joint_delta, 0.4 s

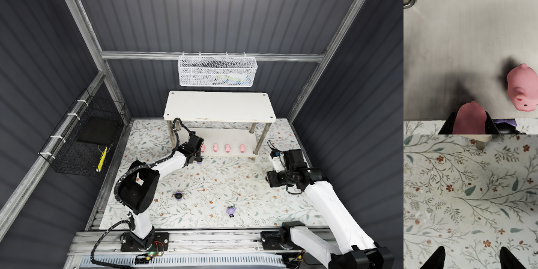R joints 6 58 49 -56 -2 -6, 233 -272 144, 41 9 -91, 21 -98 0, 58. L joints -33 104 68 -18 -18 -20, 414 111 86, 64 -3 -77, -8 -100 -3, 29. Camera -118 70 885, 64 -1 -77, -1 -100 1

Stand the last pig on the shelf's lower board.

R500500500500500500501 L508545545523434422493
